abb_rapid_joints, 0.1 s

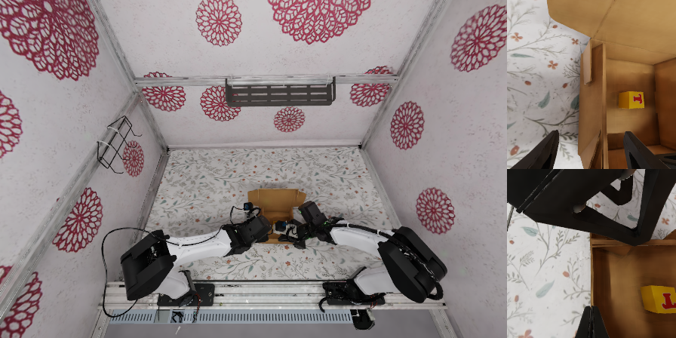R joints 34 82 31 -9 -37 -42, 187 -55 52, 2 72 -69, 100 -4 -1, 2. L joints -59 85 44 -17 -21 -57, 224 41 73, 57 -25 -78, -3 -96 28, 63. Camera -126 41 891, 63 1 -78, -1 -100 -2
T_ROB_R: MoveAbsJ [34.4,81.6,31.5,-8.9,-36.8,-41.8], vmax, fine, tool0;
T_ROB_R: g_MoveTo 2.3;
T_ROB_L: MoveAbsJ [-59.2,84.5,43.5,-16.6,-21.1,-57.3], vmax, fine, tool0;
T_ROB_L: g_MoveTo 63.2;

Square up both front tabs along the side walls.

T_ROB_R: g_MoveTo 0.0;
T_ROB_L: MoveAbsJ [-57.5,84.6,40.5,-10.4,-17.2,-56.6], vmax, fine, tool0;
T_ROB_L: g_MoveTo 64.3;
